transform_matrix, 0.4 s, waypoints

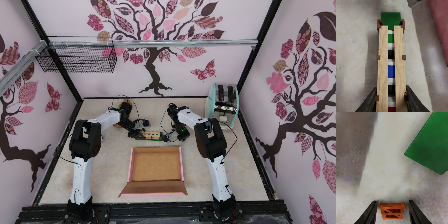R 400 -157 14, 7 -14 -99, 90 43 0, 46. L 414 72 29, -5 -65 -76, -100 8 0, 39. Camera -143 -54 879, 65 -2 -76, -3 -100 0
right matrix: -0.421 0.905 0.066 0.400 0.894 0.426 -0.140 -0.157 -0.155 0.000 -0.988 0.014; gripper: 0.046
left matrix: -0.066 -0.996 -0.053 0.414 -0.759 0.085 -0.646 0.072 0.648 -0.002 -0.762 0.029; gripper: 0.039

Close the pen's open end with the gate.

right matrix: -0.421 0.906 0.052 0.396 0.895 0.424 -0.142 -0.158 -0.151 -0.013 -0.989 0.042; gripper: 0.022
left matrix: -0.057 -0.997 -0.050 0.415 -0.765 0.076 -0.640 0.071 0.641 0.002 -0.767 0.029; gripper: 0.020
